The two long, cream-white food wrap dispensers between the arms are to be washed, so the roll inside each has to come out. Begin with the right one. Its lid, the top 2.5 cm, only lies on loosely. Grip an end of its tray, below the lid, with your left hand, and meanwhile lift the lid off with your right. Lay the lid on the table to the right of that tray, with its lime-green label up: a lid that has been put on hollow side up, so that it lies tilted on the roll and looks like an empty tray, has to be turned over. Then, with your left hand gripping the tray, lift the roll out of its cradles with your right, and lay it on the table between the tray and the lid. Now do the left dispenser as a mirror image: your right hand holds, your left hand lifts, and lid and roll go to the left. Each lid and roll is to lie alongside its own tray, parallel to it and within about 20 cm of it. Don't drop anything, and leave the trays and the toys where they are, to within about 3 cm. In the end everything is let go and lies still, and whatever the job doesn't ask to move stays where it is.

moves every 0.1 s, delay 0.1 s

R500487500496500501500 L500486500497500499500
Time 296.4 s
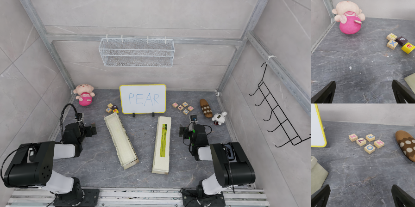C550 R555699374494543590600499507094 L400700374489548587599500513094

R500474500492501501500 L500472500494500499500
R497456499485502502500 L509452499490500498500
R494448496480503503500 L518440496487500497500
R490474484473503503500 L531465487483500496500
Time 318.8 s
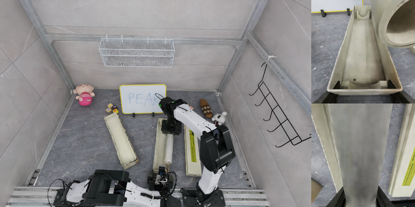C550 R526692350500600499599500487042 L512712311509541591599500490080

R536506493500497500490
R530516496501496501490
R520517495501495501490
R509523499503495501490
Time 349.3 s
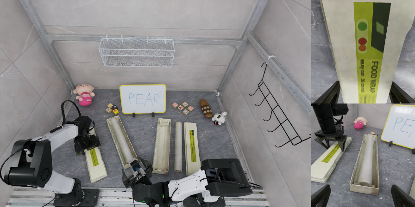C550 R475686310444529578581499558092 L414713337501600498589499546079

R504506501496501497500 L497509500
R505504502497502498500 L497507498
R504501502498502499500 L497506496
R504500503 L497505495
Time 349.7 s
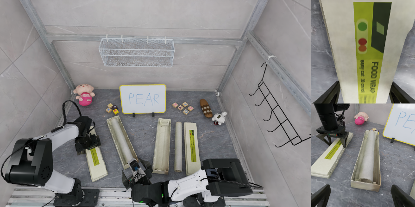C550 R475688309444533576580499559092 L414715339501600501589499546079

R504499503 L498505494
R504498503 L498505494
R503498503 L498505494
R503499502 L498504494
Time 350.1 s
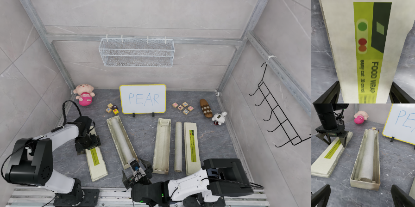C550 R476688309445533576581499559092 L414715339501600501589498546079

R502500502 L498504494
R502500502 L498504494
R501499501 L498504494
R501499501 L498504494
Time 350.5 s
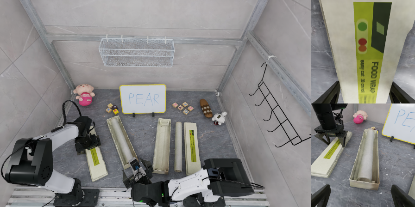C550 R476688309445534577581499558092 L414715339501600501589498546079

L498504494
L498504494498501501516
L498504494498501501516
L498504495498501501514
hold
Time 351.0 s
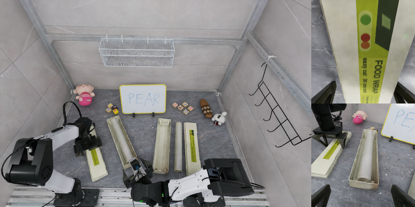C550 R476688310446534577582499558092 L413716337501600499589500545093

L499498503
L499497503
R499515498497500498500 L500486496498499500500
R499531497493500496500 L500475489494499500500
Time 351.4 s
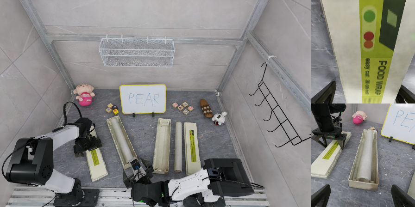C550 R476687310446534577582499558092 L413716336500600497589501545093

R499537497492500495500 L500471486493499500500
R499546496493499495500 L502462492497498500500
R499549497495498497500 L504457495499497500500
R499553497496498499500 L506451499501496499500
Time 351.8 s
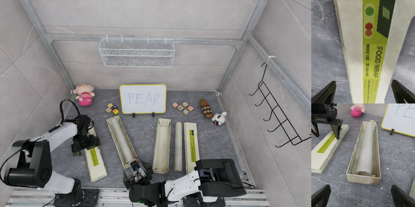C550 R476698309449539576583499556092 L413707335500600493589503545093

R501541497497498500500 L505463499501496499500
R500522497497498502500 L517473503502498499500
R498506497497498504500 L528480509503501498500
R499505497498498502500 L536479518507502498500
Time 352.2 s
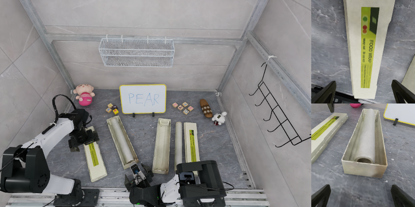C550 R476706309449540576583498556092 L415698336500600496589502546093

R501508498 L528482519507500498500
R502510498498498498500 L531490516505498497500
R503510498498498498500 L536497516504497497500
R503509499499499497500 L544498519504497496500
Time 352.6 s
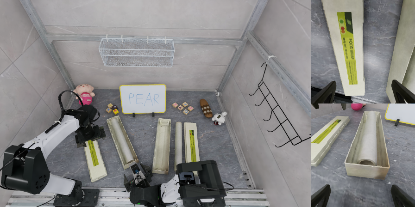C550 R476706309447540575582501557092 L425694341501600501591498542093

R503507499 L534497517505496496500
R501503500 L534496519506495495460
L538496519506495495460
L545496521506497495475
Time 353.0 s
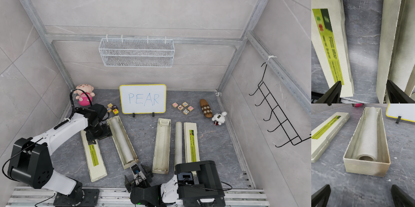C550 R476708309447541574582500558092 L435695345502600504590496543054

L537496518505497495500
L531496516505496496500
L527495513505496496500
L527496512504497496500
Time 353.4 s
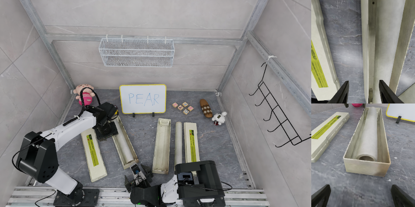C550 R476708309447541574582500558092 L444695348504600507590493543051

L525496512504498497500
L521496512504497497500
L519496510504498497500
L516496509504498497500
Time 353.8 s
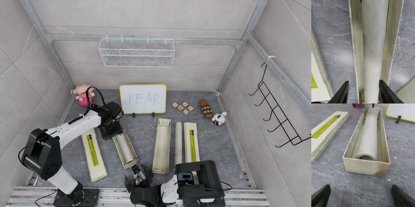C550 R476708309448542574582499558092 L449695350506599508590491543051

L516496508503498498500
L516497509503498498500
L517497509503499498500
L513497507503499498500
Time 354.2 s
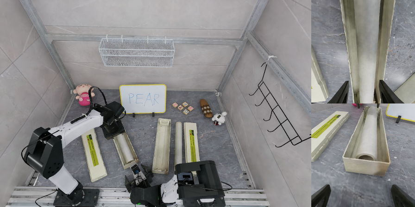C550 R476708309448542574582499558092 L452695351507599510589490544051

L510496506503499498500
L508496505503499498500
L508496505503499499500
L507496505
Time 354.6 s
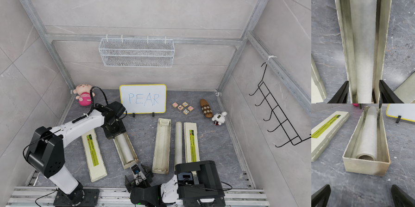C550 R476708309448542574582499558092 L453695352507599510589489544051

L507496504
L506496504
L504498503
L502499502
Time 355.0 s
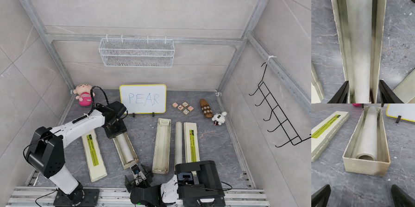C550 R476708309448542574582499558092 L455694353508599512589488544051

hold
hold
hold
R496502508500503500500 L500509500497500501500
R492505516500506500500 L500518500494500503500
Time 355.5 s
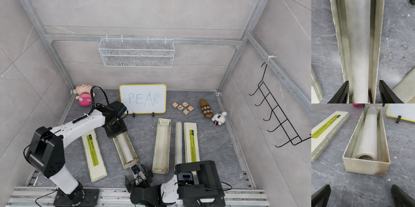C550 R476708309448542574582499558092 L455694353508599512589488544051

R489508523500508500500 L499527500491500504500
R488509524500508499500 L498530499490500505500
R489509523500508500500 L498528498491500504500
R488508522500507500500 L498526498492500504500
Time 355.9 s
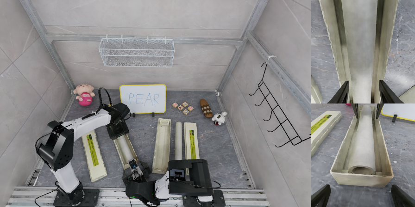C550 R473711316455542579586499550092 L455703353503600504589496545051

R492506514500505500500 L498516499494500502500
R497504506 L498508499497500501500
L498501499
hold
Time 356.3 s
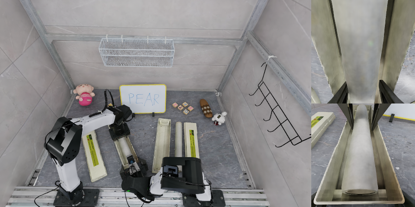C550 R471712321459542581589499546092 L455708353499600499589501545051

hold
hold
R500501499500500499478 L499500499499500499476
R500501499500500499478 L499500499499500499476
R499500499500500500488 L500500499499500499486
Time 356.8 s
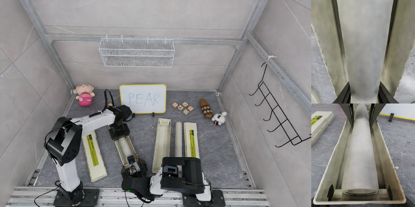C550 R471713321460542581589499545081 L455708353499600499589501545042

R499500499500499500492 L501500499499500499486
R499500499500499500492 L501500499499500499486
R500500499500499500492
R500501499 L497486493497500501490
R500502499 L494473488494500503490
R500502499 L493473487494500503490
L494464491497501502490
